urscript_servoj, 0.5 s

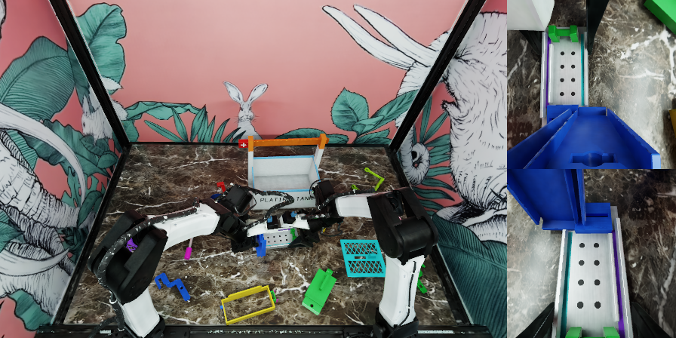R joints 17 116 61 -24 -44 -75, 309 -86 13, -8 71 -70, 99 11 0, 66. L joints -37 98 58 -28 21 42, 257 32 69, 4 -50 -86, -99 -11 2, 7. Camera -136 48 887, 64 -1 -76, 0 -100 1
servoj([0.2978, 2.0233, 1.0656, -0.4261, -0.7715, -1.3156]) # right
rq_move(73) # right
servoj([-0.6379, 1.7172, 1.0202, -0.4905, 0.3718, 0.7386]) # left
rq_move(236) # left

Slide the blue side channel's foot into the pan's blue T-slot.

rq_move(89) # right
servoj([-0.6469, 1.6887, 0.9914, -0.4704, 0.3421, 0.7200]) # left
rq_move(255) # left
